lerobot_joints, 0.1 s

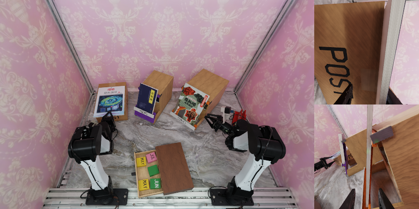R joints -12 109 31 78 -60 25, 396 -239 144, 66 75 -1, 68 -61 -41, 32. L joints 8 108 26 72 1 -90, 433 359 99, 98 12 -16, 16 2 99, 46. Camera -122 61 885, 63 0 -77, 0 -100 0
{"right_j1.pos": -11.8, "right_j2.pos": 108.7, "right_j3.pos": 31.3, "right_j4.pos": 78.1, "right_j5.pos": -60.3, "right_j6.pos": 24.9, "right_grip.pos": 35, "left_j1.pos": 7.7, "left_j2.pos": 108.0, "left_j3.pos": 26.3, "left_j4.pos": 72.2, "left_j5.pos": 0.7, "left_j6.pos": -89.9, "left_grip.pos": 51}

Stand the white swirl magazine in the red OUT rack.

{"right_j1.pos": -11.8, "right_j2.pos": 108.7, "right_j3.pos": 31.3, "right_j4.pos": 78.1, "right_j5.pos": -60.3, "right_j6.pos": 24.9, "right_grip.pos": 36, "left_j1.pos": 7.4, "left_j2.pos": 108.9, "left_j3.pos": 26.0, "left_j4.pos": 78.5, "left_j5.pos": 0.4, "left_j6.pos": -89.9, "left_grip.pos": 50}
